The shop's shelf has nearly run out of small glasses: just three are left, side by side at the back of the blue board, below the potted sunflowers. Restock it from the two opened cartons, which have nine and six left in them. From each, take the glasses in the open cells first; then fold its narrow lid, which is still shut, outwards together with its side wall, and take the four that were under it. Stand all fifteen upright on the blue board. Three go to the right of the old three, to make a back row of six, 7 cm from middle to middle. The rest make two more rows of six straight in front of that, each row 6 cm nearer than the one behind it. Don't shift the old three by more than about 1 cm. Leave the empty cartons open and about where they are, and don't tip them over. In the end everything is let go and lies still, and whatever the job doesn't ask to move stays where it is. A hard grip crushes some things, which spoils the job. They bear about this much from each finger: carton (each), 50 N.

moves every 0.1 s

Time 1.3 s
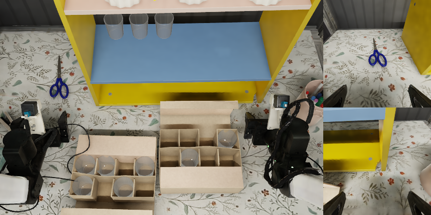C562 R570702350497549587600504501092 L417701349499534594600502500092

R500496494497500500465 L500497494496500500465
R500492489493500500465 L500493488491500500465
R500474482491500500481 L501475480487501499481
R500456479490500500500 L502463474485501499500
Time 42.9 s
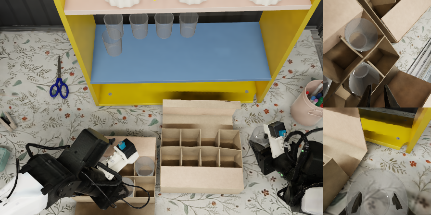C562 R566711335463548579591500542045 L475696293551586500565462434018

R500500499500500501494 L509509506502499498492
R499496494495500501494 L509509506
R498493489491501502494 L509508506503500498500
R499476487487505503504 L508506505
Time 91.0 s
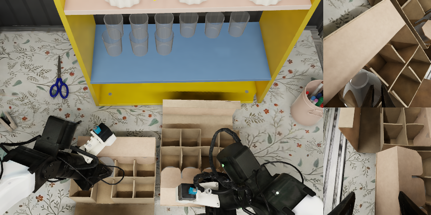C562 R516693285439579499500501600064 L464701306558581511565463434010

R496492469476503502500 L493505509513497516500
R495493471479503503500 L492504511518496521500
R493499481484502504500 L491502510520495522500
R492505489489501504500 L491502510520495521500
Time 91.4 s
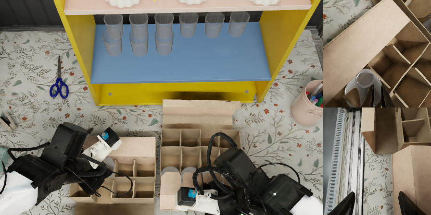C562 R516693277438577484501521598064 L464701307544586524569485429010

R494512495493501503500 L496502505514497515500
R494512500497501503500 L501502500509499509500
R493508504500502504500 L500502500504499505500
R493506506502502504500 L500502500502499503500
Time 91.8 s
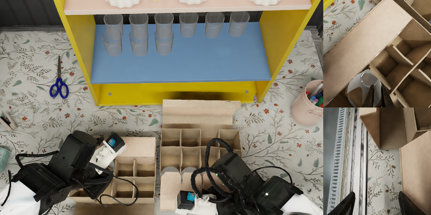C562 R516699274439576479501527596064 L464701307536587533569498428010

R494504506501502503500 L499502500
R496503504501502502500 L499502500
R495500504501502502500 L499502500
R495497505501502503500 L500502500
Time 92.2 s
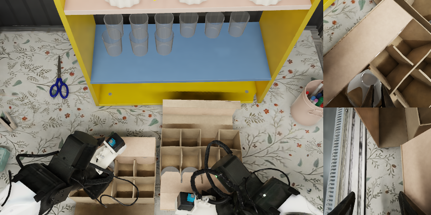C562 R516702274439576479502528596064 L464701307536587533570499428010

R495495505501501503500 L500502499
R495495505501501503500 L500502499
R495495505501501503500 L499502500
R495495505502502503500 L499502500
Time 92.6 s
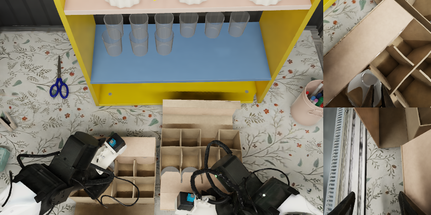C562 R516702274438576479502528596064 L464701307535587534570500428010

R496495505502501502500
R497496504
R498496503
R498496503
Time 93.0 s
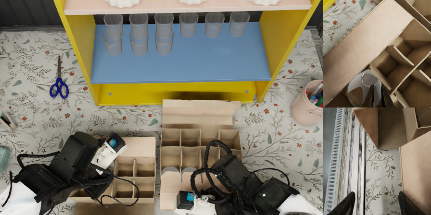C562 R516701275438575480502528596064 L464701307535587534570500428010

R498496503
R498496503
R498496503
R498497502
R499498501
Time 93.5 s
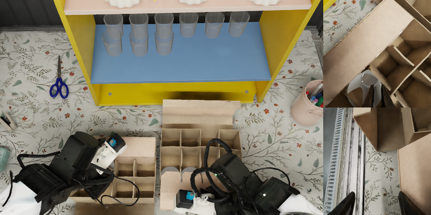C562 R515700275437575481502526596064 L464701307535587534570500428010

hold
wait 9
R503496498498500499494 L502501498499500500495
R504491496497500498494 L503500498499500500495
R506478494497500497495 L502500499500499501495
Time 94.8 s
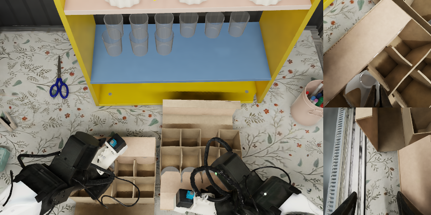C562 R515699275437575480502527596058 L465701307536587533569498428004

R508469492496500496500
R524472510504502494500
R540483527511503491500
R556498547516507487500 L501500499500500500504
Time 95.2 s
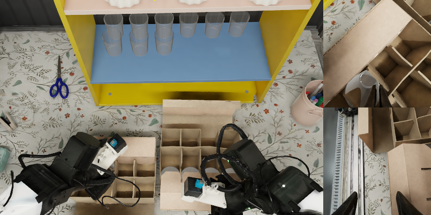C562 R521688282438578489509521597057 L465701307536587533570499428004

R562506555518507485500
R560510557516507484500
R557513558514507483500
R538517542508505488500 L503496501
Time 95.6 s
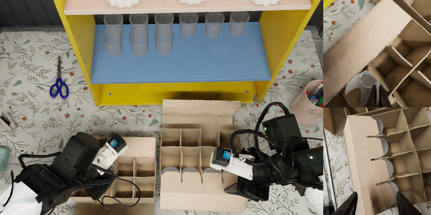C562 R539689301449585510526504597057 L465701307535587533570499428004

R521520529503504494500 L504493502
R508516515501501497500 L504485502
R503512508 L504478502499500500500
R503508503 L503467501
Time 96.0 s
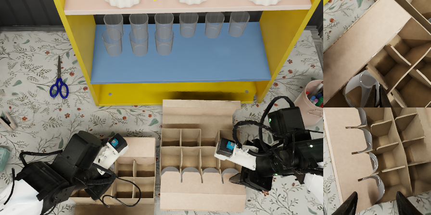C562 R542692306452587513528502596057 L465701306534589531570499428004

R503508501 L503458503
R503508500 L504450505503500498500
R503508499 L504446505505500497500
R503508499 L498440502503499498500
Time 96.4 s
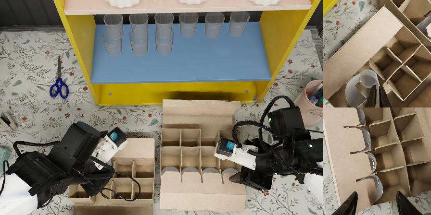C562 R542692307452587513528501596057 L464690306531591528570498428004

R502506498 L493437498501499499500
R502504499 L477444515503495497500
L462454531507492495500
L445470543508488495500
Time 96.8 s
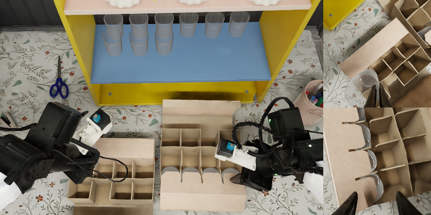C562 R543693307453587513527501596057 L455679310528592529577497436004

L443475547510488496500
L445477550511488496500
L446480554512488497500
L455495554515491497500
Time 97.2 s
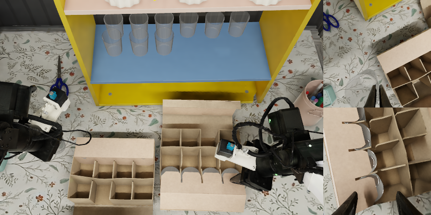C562 R543693307453587513527501596057 L433680322521592533589496454004

L464506555519493498500
L482521545519497498500
L494532535518500498500
L502528526515502498500
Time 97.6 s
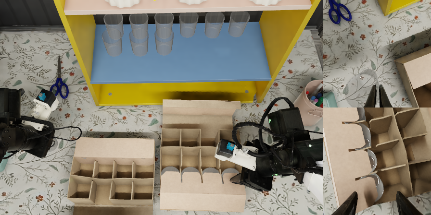C562 R543693307453587512527501596057 L426692327518591536592497461004

L502518523514502498500
L502505523513502499500
L502501520511502499500
L502497516509502499500
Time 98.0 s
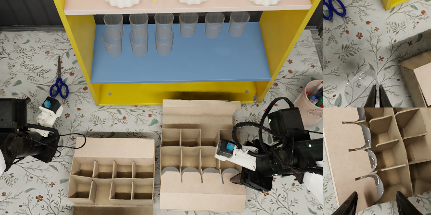C562 R543693307453587512527501596057 L426701328519590539592497460004

L501497513507502499500
L501496510505502499500
L501496509504502499500
L501496509504502499500
L501496509504502499500
L502496509504502499500
L501496509504502499500
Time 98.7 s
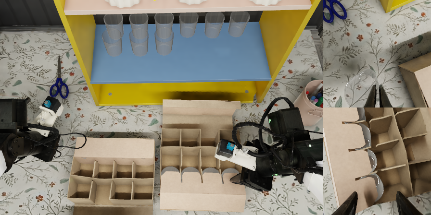C562 R543693307453587512527501596057 L426702329520589540592498460004

R499503502501500501460 L501492506503502499540
R499506505502501501460 L502488504502502499540
R499510507502500501476 L502481505503502499540
R499510510 L501473509505502499531
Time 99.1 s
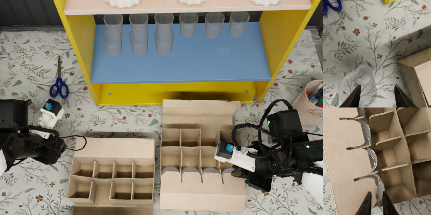C562 R543696307453587512528502596015 L426703326520591536592496460056

R498509511 L497470515508502499523
R498508510 L495470518510503499509
R498507508 L490473518512504499500
R498506507 L487475518514504498500
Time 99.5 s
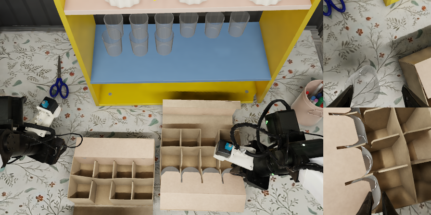C562 R543699309453587513528501596015 L424701326520591535591495460072

R498507505502500501500 L489473526526504494500
R498508502 L493471533536504491500
R499506500499500500500 L498475537548505489500
R499505498 L501475542557506488500
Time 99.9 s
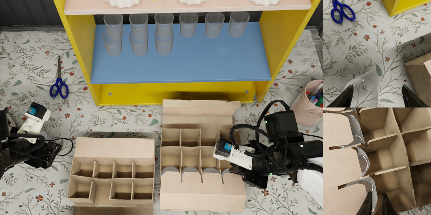C562 R543701310452587514528500596014 L421704328528580553592495460072

R499503497 L502472539561507489500
R499503497 L501462536564507489500
R500502497 L500464530557506491500
R500502497 L499471522550504492500
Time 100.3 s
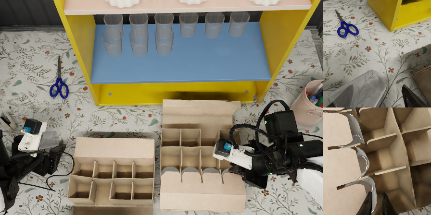C562 R543701310452587514528500596014 L421710331536556575591497459072

R500502496 L499487511535502492500
R499502496 L500502503521501493500
R499502497 L499495503516501496500
R500502497 L498486507513501499500
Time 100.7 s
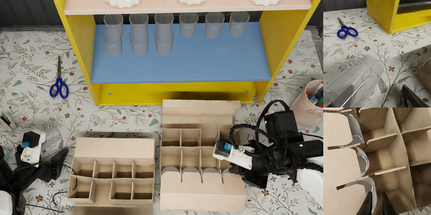C562 R543701310452587514528500596014 L422715330539542582591497458072

R501502497 L498484507509500499500
R501502497 L498486507507500499500
R500502497 L498486507507500500500
R500501498 L498486507507501500500
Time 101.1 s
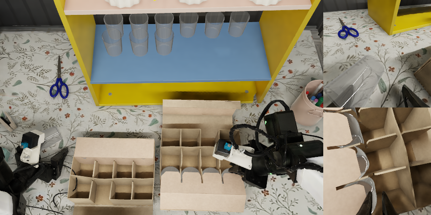C562 R543701310452587514528499596014 L422714330539541583591496459072

R500501498 L498486507507501501500
R500501498 L499488506506501501500
R500501498 L499491505505501501500
R500501498 L499493505504501501500
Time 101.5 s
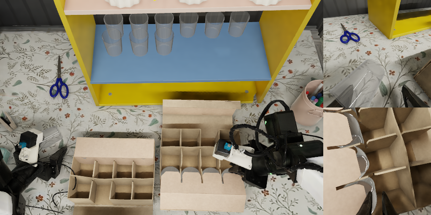C562 R543701310452587514528500596014 L422712331540537584591497458072

L499495504
L499498503
hold
hold
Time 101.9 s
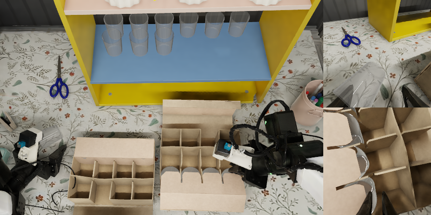C562 R543701310452587514528500596014 L421711332540535585591499458072

hold
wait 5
R501496498 L497500492
R501492498 L495499484
R501483497 L493499476
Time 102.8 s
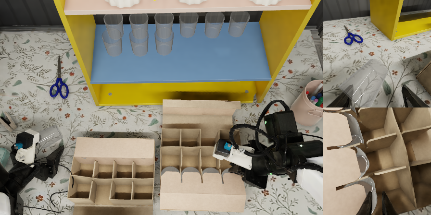C562 R543701310452587514528501596014 L419711330538536585591498460072

R500475497498499500500 L494498472499502501500
R493469495496496503500 L496490473485491503500
R484463498497492507500 L498484474471481505500
R470468490490486513500 L498480482465467505500
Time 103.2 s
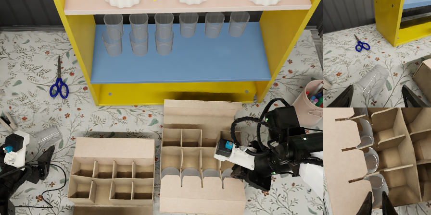C562 R542696305451587503526512596014 L417698327530534589594507465072

R459475482483480518500 L492499484455453500500
R459484487483480515500 L478517477448434495500
R464489495487483510500 L462525466447418495500
R476487504496489507500 L459525463451418496500
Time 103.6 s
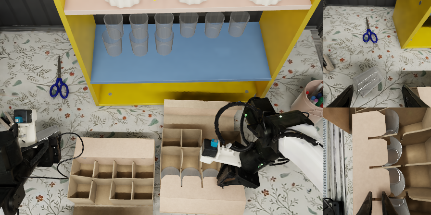C562 R533696299446580475510535593014 L421693330507560580600495495072

R484486509503493506500 L463523463456423496500
R490486510506497506500 L474515467463431494500
R491487511507497506500 L482507469469437491500
R491487512507498506500 L489502474473441488500
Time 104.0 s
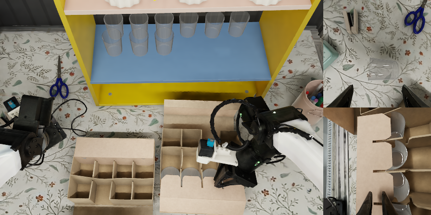C562 R531695299446579470506539592014 L417698330474589538576495564072

R491487513508498506500 L495501477475444485500
R492490511507498505500 L499501479478445482500
R495493508505498504500 L501500481480446479500
R497496505504499502500 L503499485483447477500
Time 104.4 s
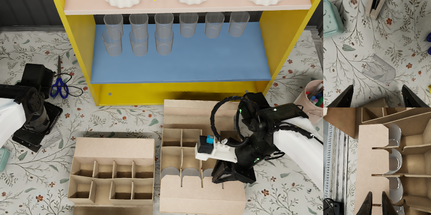C562 R529693301443578472503536593014 L418698334482598513534494594072

R498498505503500501500 L506498488486448475500
R499499503 L507498491490448474500
R500499502 L508498495493448473500
L503498494496453476500
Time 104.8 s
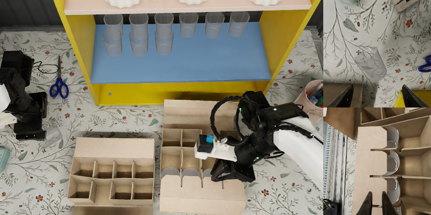C562 R529693302443578473502534594014 L417697338506600508482493598072

L498499494498457480500
L499500492498471487500
L502500489497483493500
L504497488496492497500
